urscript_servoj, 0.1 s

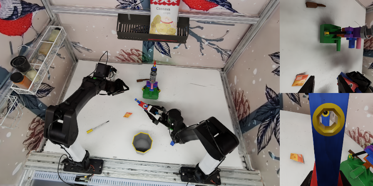R joints 37 102 27 65 -18 -24, 313 -13 117, 57 80 -19, 80 -49 34, 32. L joints -11 98 76 -35 35 -30, 394 128 172, 31 -63 -71, 1 -74 67, 34. Camera -92 14 935, 53 3 -85, 8 -100 1
servoj([0.6413, 1.7773, 0.4634, 1.1300, -0.3094, -0.4201]) # right
rq_move(164) # right
servoj([-0.1924, 1.7086, 1.3282, -0.6141, 0.6072, -0.5174]) # left
rq_move(157) # left

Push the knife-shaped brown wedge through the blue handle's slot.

rq_move(255) # right
servoj([-0.1489, 1.7877, 1.3034, -0.3884, 0.6886, -0.2668]) # left
rq_move(159) # left
